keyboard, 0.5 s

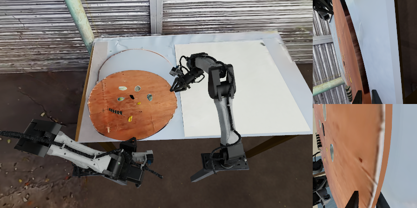R 90 832 547, -77 52 -38, 47 85 22, 21. L -106 787 241, 24 51 82, -14 86 -50, 13. Camera 860, 0 88 48, 100 0 0

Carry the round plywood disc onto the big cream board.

R> d4 r26 w6 i4 x21 L> d4 r2 w6 i3 e1 j2 x13
